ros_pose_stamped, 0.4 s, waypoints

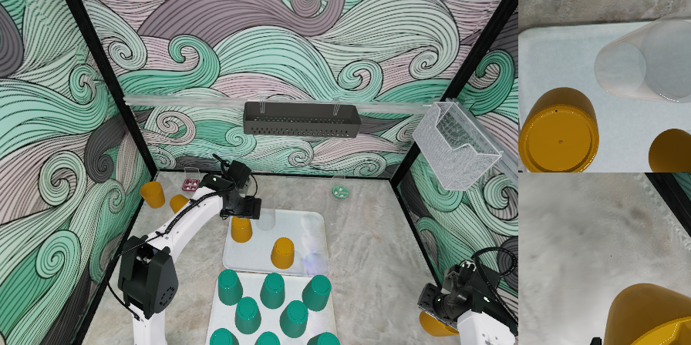R 175 -433 115, 29 -21 -93, -57 -82 0, 8. L 425 100 159, 33 -25 -91, -16 -97 21, 86. Camera -46 39 852, 69 3 -72, 5 -100 1
right_pose: {position: {x: 0.1746, y: -0.4335, z: 0.1154}, orientation: {x: 0.938, y: -0.295, z: 0.175, w: 0.057}}
right_gripper: {position: 0.0082}
left_pose: {position: {x: 0.4254, y: 0.1001, z: 0.1588}, orientation: {x: 0.975, y: -0.059, z: 0.178, w: 0.116}}
left_gripper: {position: 0.0860}

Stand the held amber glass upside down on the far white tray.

right_pose: {position: {x: 0.2268, y: -0.3562, z: 0.1721}, orientation: {x: 0.938, y: -0.272, z: 0.161, w: -0.144}}
right_gripper: {position: 0.0000}
left_pose: {position: {x: 0.4040, y: 0.0758, z: 0.1934}, orientation: {x: 0.934, y: 0.017, z: 0.179, w: 0.310}}
left_gripper: {position: 0.0866}
